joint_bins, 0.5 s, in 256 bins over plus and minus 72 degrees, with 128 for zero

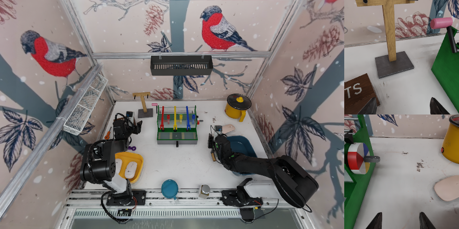R joints 32 74 18 31 30 11, 324 -198 102, 93 0 -37, 1 -100 2, 44. L joints 7 89 33 37 22 7, 420 298 126, 91 -26 -31, -27 -96 1, 64. Camera -150 55 848, 66 1 -75, 0 -100 -1

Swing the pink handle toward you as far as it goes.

165 150 165 75 145 170 119 132 147 169 87 161 154 173
